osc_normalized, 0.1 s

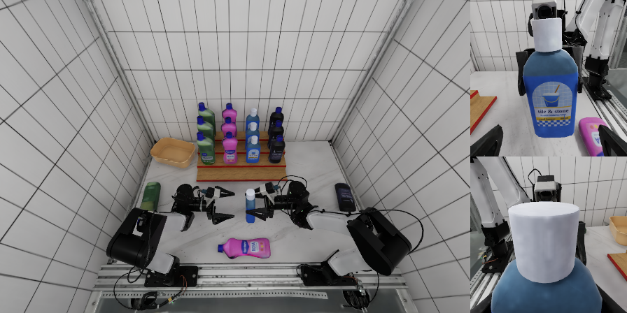R 218 1 204, 1 100 -5, 100 -1 -7, 71. L 219 73 183, 0 -100 0, -100 0 2, 91. Camera -120 54 889, 64 0 -76, 0 -100 -1

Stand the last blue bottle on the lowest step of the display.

[0.000, 0.000, 0.000, 0.000, 0.000, 0.000, -0.22, 0.000, 0.000, 0.000, 0.000, 0.000, 0.000, -1.00]
